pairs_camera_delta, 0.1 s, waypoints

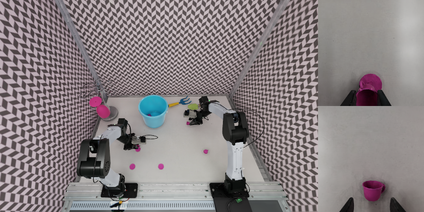R 243 122 998, -50 52 69, 5 -78 63, 44. L -149 270 873, 45 57 69, -2 78 -63, 26. Camera 887, -2 -64 -77

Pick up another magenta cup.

R: position x=+1 y=+10 z=+12 rotation rx=-1.8 ry=+1.0 rz=+1.0 grip=-3 | L: position x=+0 y=+9 z=+4 rotation rx=-1.1 ry=-0.5 rz=-0.6 grip=-8
